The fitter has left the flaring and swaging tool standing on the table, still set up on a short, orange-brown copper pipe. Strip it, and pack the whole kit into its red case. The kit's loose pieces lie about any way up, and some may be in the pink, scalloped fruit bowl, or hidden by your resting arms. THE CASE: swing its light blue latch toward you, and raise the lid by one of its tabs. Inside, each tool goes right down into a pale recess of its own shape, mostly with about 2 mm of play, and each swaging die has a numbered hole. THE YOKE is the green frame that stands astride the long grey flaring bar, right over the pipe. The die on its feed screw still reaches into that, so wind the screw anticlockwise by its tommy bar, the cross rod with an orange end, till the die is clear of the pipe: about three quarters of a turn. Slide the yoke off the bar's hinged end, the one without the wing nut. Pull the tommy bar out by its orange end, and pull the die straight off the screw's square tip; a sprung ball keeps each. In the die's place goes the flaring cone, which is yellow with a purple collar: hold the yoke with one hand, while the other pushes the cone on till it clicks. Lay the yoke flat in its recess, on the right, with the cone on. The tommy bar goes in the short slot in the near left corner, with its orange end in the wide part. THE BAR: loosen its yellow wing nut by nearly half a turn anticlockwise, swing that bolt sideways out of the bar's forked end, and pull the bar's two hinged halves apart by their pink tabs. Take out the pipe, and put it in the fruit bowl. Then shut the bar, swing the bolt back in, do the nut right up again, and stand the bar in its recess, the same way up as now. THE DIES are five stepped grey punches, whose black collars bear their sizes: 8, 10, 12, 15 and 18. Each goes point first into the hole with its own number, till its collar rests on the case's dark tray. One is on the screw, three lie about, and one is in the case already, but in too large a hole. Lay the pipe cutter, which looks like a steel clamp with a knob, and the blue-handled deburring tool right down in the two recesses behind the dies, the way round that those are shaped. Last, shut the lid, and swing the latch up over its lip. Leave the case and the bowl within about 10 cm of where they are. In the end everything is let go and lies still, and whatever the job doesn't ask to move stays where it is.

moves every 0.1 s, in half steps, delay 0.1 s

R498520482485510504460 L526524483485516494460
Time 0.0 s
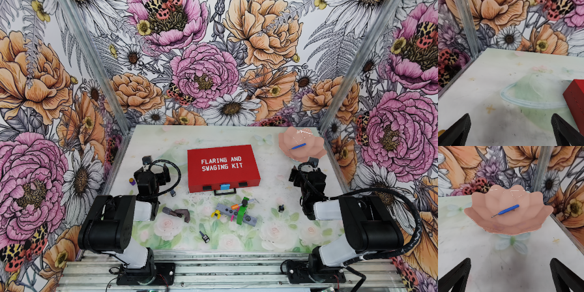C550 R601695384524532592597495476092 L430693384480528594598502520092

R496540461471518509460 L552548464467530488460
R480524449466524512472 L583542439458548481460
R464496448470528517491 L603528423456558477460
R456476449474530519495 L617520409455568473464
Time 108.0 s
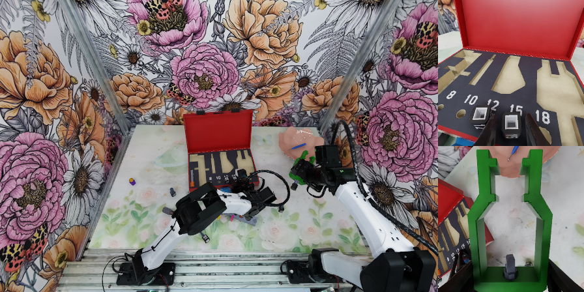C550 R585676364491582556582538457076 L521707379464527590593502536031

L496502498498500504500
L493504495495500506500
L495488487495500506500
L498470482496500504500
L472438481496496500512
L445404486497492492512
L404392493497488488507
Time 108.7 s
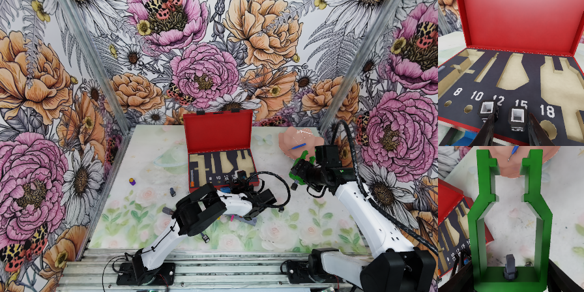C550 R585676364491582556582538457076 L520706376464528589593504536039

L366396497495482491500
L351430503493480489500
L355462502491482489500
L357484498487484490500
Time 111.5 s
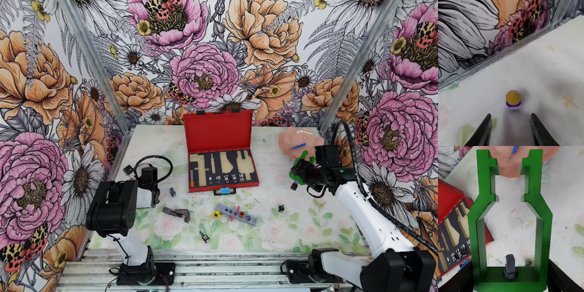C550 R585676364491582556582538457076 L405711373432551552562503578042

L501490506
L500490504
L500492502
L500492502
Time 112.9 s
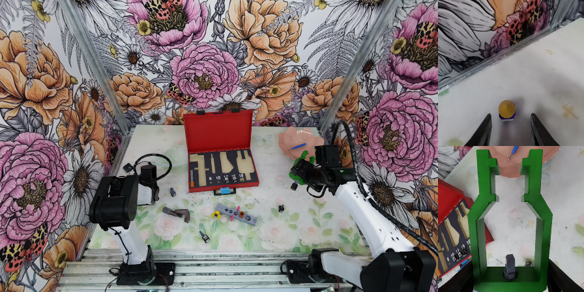C550 R585676364491582556582538457076 L403713377431551552561501579042

L486522498500490500500
L486522496500490502500
L486524496498492502500
L484530496498490502500
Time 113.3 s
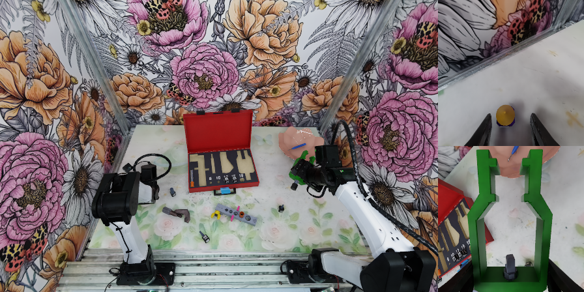C550 R585676364491582556582538457076 L402715378430550551559500581042

L484528496496490500500
L487522494498492500500
L489518493498494502500
L491520487496494502500
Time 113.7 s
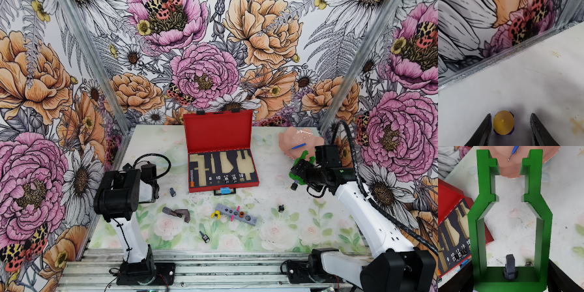C550 R585676364491582556582538457076 L401716380429550550558500582042

L493522487494494501500
L493520487494494501500
L493522487494494501500
L495518489496496500500
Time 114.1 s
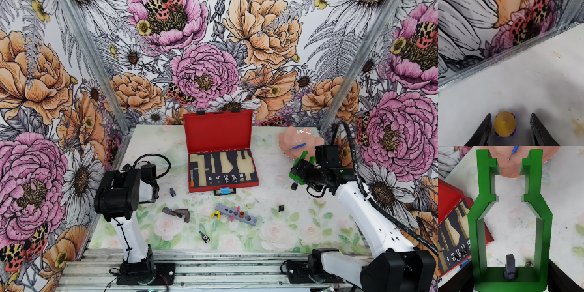C550 R585676364491582556582538457076 L400717379428550549557500582042

L497510492
L498502496
hold
hold
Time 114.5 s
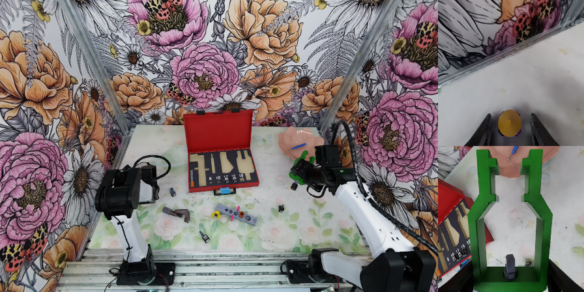C550 R585676364491582556582538457076 L400718378428550548556501583042

hold
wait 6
L500500498498500500460
L500500500498500500460
L500500500500500500480
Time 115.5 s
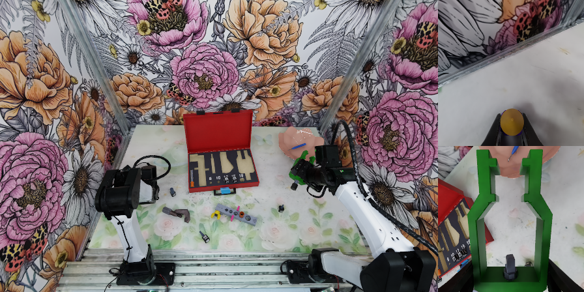C550 R585676364491582556582538457076 L400719378428550547555501583020

L500500500500500500481
L500500500500500500481
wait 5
R468486515517478506490 L509484507498508498490
R438474529533456512490 L517468514497514494490
R406472532551430514490 L561442515503540488490
R383476523561412515490 L601420517510564483490
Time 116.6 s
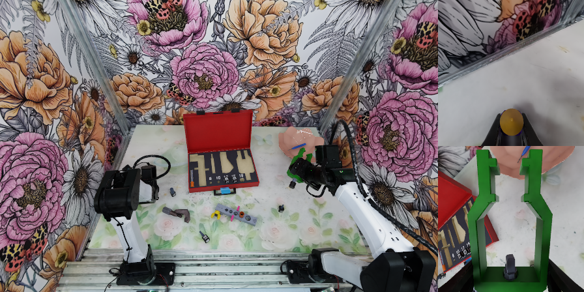C550 R581674367483578560584543468076 L401717378430552549558502582020

R370478513565402513490 L640420510514588479490
R366472513571398514490 L668432509514602479490
R368470513575396517490 L680440506514610479490
R368474511575394517490 L685440505515614478490
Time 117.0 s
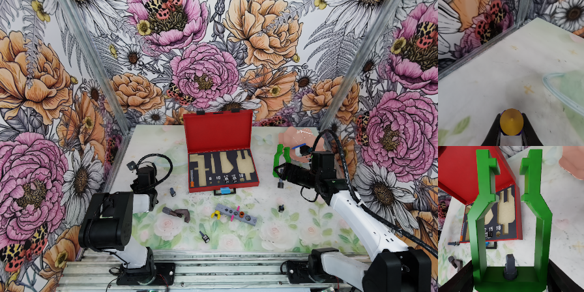C550 R565675369451560563584552515076 L418705377457552574582489555020

R369484503571394516490 L685430503519614478490
R370486493570394518490 L688426497521616478490
R373490486568394520490 L690428489523616478490
R377492480566394522490 L689428481523616478490
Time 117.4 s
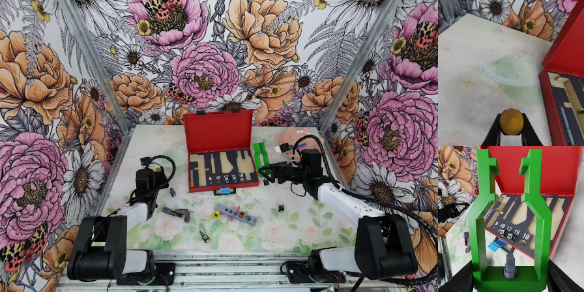C550 R548678372421541545561548563076 L441695378505547588597475508020

R380480494566400522490 L686420479525616479490
R384470507568408524490 L683404483529616477490
R422468499552434520490 L677402482529616475490
R460476481534458516490 L674410473527616475490
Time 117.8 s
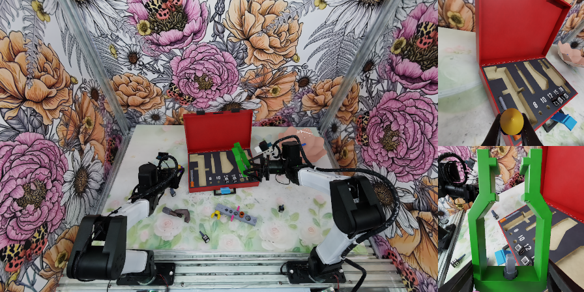C550 R530680377405527515524531592076 L466687378553537576584466458020

R489484469517474512490 L669414469527614475490
R495490473507482509490 L665412466529612475490
R497494475503486506490 L654412477531602475490
R496494479501488506490 L644414486533590478490
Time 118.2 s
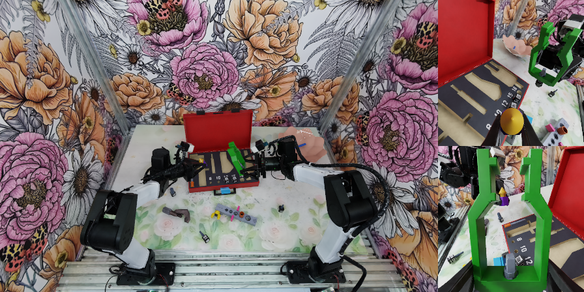C550 R527678376403523508513522597076 L491677378588524542548462421020

R498496482499490506490 L621438482524568483490
R498500486498494504490 L603460476517550488490
R499502492 L561476473513532491490
R501506494 L532482482511520493490
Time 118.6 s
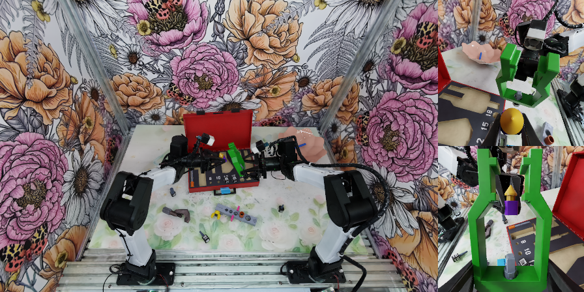C550 R527677374402520504508521598076 L510670378598515514519467408020

R500506496 L511482489509514493490
R500508496 L507480493509510495490
R500506498 L507482495509510495490
L507484495507510495490
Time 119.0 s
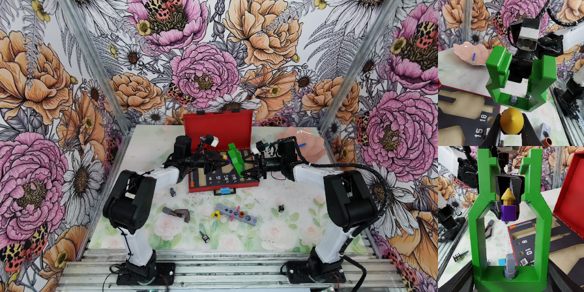C550 R527677374402520503507521597076 L512670376598514511515468406020

L507486495506508497490
L504490496504506496490
L502494496
hold
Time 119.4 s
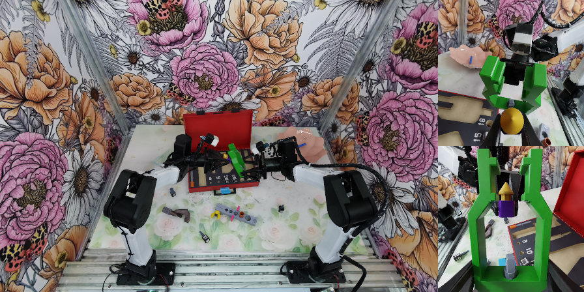C550 R527677374402520503508521597076 L513668376599512508511470405020

hold
hold
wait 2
L508506501
L516508502
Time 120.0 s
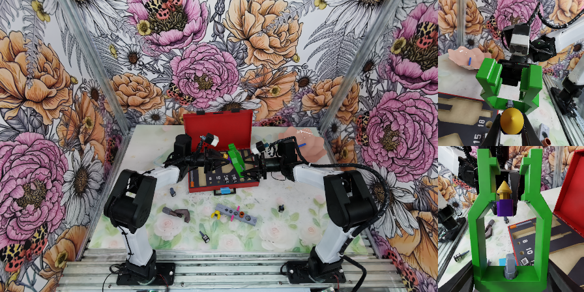C550 R527677374402520503508522597076 L513668376599511507510471405020

L528512503
L540512503500496502490
L534506504
L529498509502494500490
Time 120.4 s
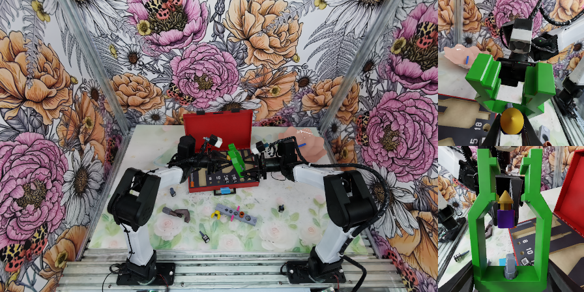C550 R527677374402520503508522597076 L517670375599511506509469405020

L525494513504492500490
L524494515502492500490
L525496511502494500490
L517496508
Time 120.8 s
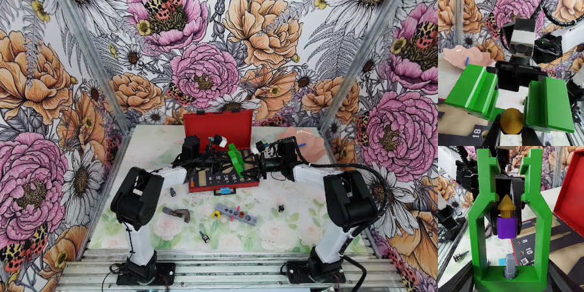C550 R527677374402520503508522597076 L521670376599512507510470405020

L514500504
L512502501
L514506500
L514510498
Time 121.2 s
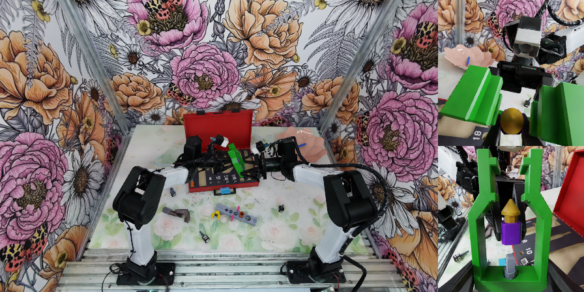C550 R527677374402520504508522597076 L522671377599512508511469405020

L510508497
L506504497
L504502496
L504502496
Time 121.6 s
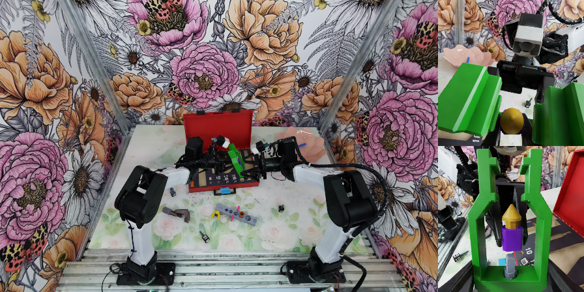C550 R527677374402520504508522597076 L523672377599511508511470405021

L504502496
L504502496
L504502496
L503502494
L503502494
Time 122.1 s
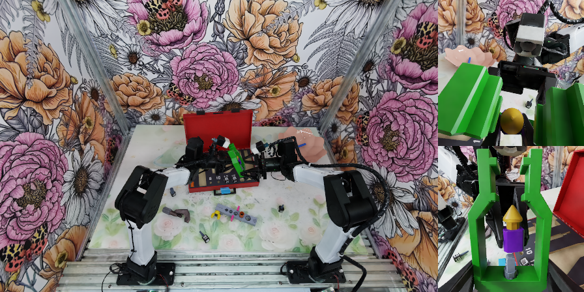C550 R527677374402520504508522597076 L524672377599512509512471405021

L500500496
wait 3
L500498496
L501500494
L501500494
L500498496
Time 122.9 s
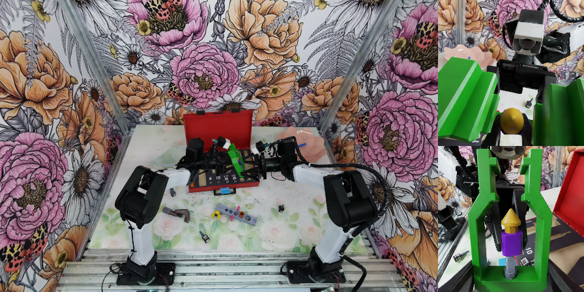C550 R527677374402520504508522597076 L524673376599512509512470405021

L498496498
L498494500
L498494500
L498496500
L498496500
L498496500
L498496500
L498496500
L498496500
L498496500
L498496500
L500496500
L500496500
L500496500
L500496500
L500496500
L500496500
L500496500
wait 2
L500500500
L502504498
L502506498
L504508496
L506512497
L506514497
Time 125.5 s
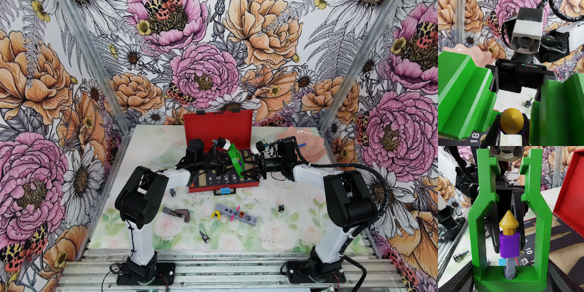C550 R527677374402520504508522597076 L524673376599512509512470405021

L506514497
L506514497
L506514497
L506514497
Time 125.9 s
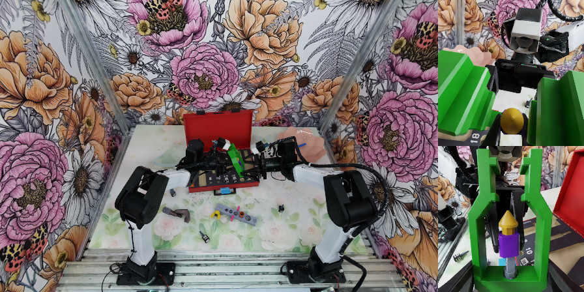C550 R527677374402520504508522597076 L524673376599511509512471405021

L506514499
L506512499
L504512500
L504510500
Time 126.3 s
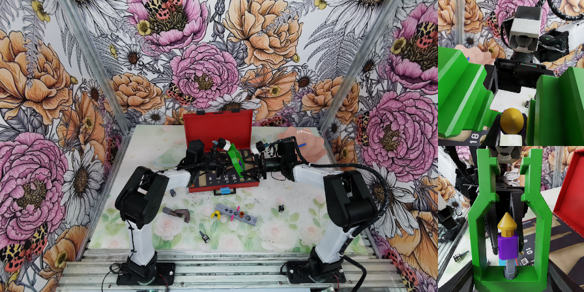C550 R527677374402520503508522597076 L524673375599511509512471405021

L504510500
L504510500
L502508502
L500508502
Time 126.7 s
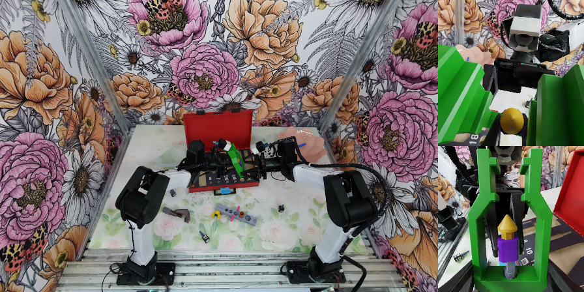C550 R527677374402520503508522597076 L525674375599511509512471405021

L500506502
L500506502
L500504500
L498504502
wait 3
L500506500
L502510498
L507520495
L513528493
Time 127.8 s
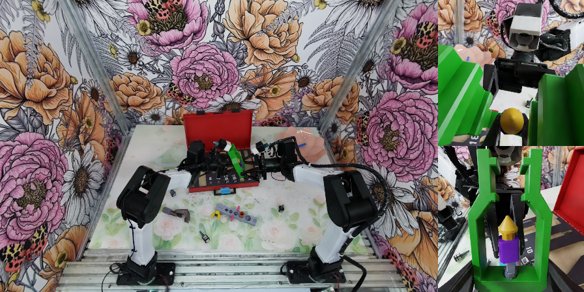C550 R527678374402520504508523597076 L525674375599511509512471405021

L515530490
R500494500 L515534488
R498492498 L518538484
R496492498 L516536482
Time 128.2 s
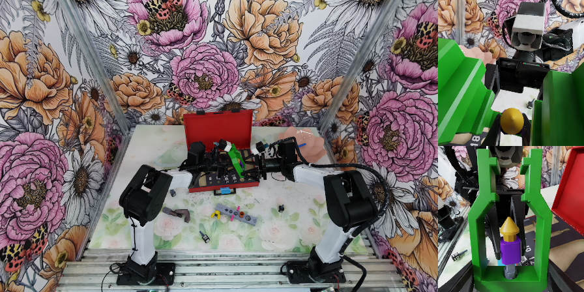C550 R528679374402521505510522597076 L526675376599510510512472405021

R496490496 L516540480496500504490
R494490495 L519546478495502506490
R494490495502496504490 L521550476493502505490
R494488495502496504490 L523552474493504507490
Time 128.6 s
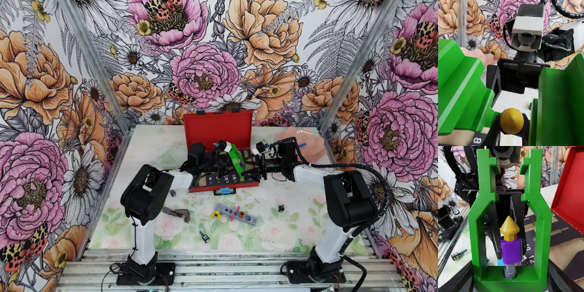C550 R528679374403522506511522597076 L526676377599508512513473405021

R493488495502494504490 L521552474491504507490
R490486497504494504490 L519550474491504507490
R491484495504494504490 L519548474491504507490
R491484495504494504490 L517548474491504509490
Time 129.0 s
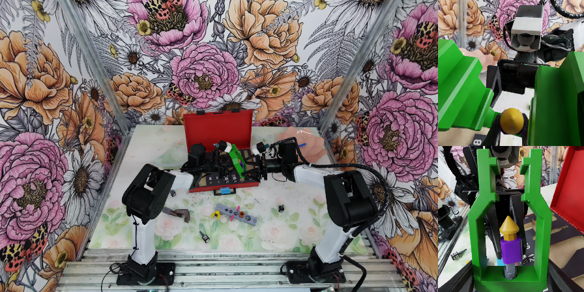C550 R528679374403522506511523597076 L526676377599507512513474404021

R491484495504494504490 L517548474491504509490
R491484495504494504490 L517548474491504509490
R489484495504494504490 L517548474491504509490
R489484495504494504490 L517548474491504509490
R491484495504494504490 L521554472491504509490
R491484495504494504490 L523558470491504509490
R489484495504494504490 L526564469491504509490
R489484495504494504490 L526564467489504509490
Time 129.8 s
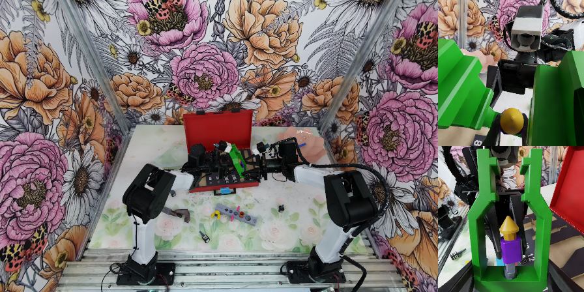C550 R529680375403522507512522597076 L527676377599507512513474404021

R489482493502492504490 L524564466489504511490
R487482492501492506490 L524562466489506511490
R487480492501492506490 L524560466489506511490
R487478492503492506490 L524560466489506511490
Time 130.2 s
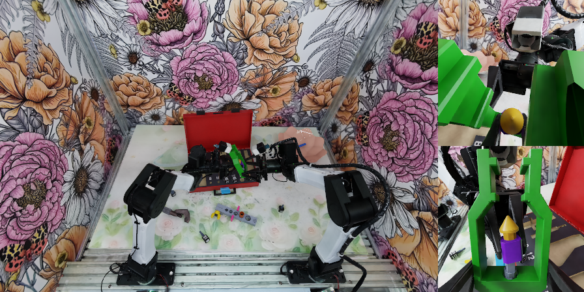C550 R529680375403523507512522597076 L527677377599506513514475404021

R487478492503492506490 L522560466489506511490
R487478492501492506490 L522560466489506511490
R485478492501492506490 L522560466488506513490
R487478492501492506490 L522560466488508513490
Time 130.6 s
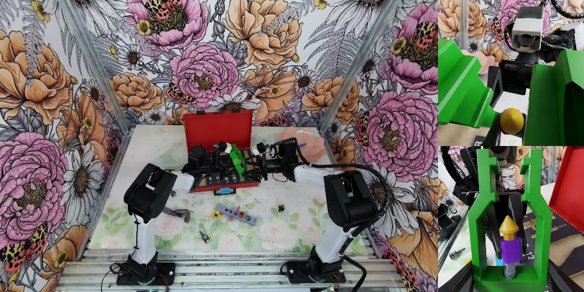C550 R529680375403523507512522597076 L527677377599506513514475404021

R487478492501492506490 L520554470489508511490
R485478492501492506490 L517550474489508511490
R485478492501492506490 L513538477487510511490
R487478492503492506490 L508528483487512509490
R485478492503492506490 L504518486487514507490
R485478492505492507490 L499510490489514507490
R485478492505490507490 L496500496491514505490
R487480492506490505490 L492492501492514503490
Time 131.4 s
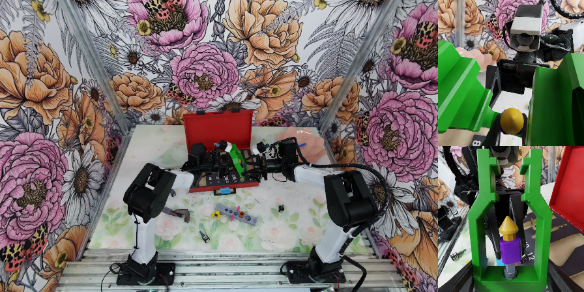C550 R529680375403523507513524596076 L527677377599507509511472405021

R491484493506492505490 L488480503494510501490
R493490491504494504490 L485472506
R497498490500494502490 L487480505
R501502492 L492484503
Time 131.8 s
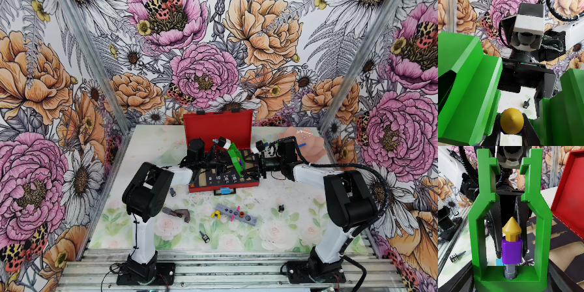C550 R527677375402521506510521597076 L525674377600507502504469405021

R503502492 L493484505
R502502496 L495484507504494500490
R502502498 L495484509504492500490
L495484511504492500490
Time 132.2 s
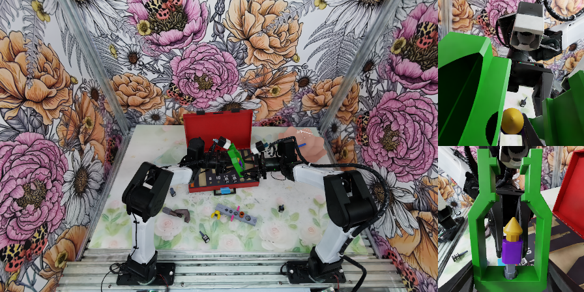C550 R527677374402520504508521597076 L525674376600508499502467405021

L495484511504492500490
R502504500 L495486511506492501490
R504506500 L497490512506492501490
R504508500 L499492510506494499490
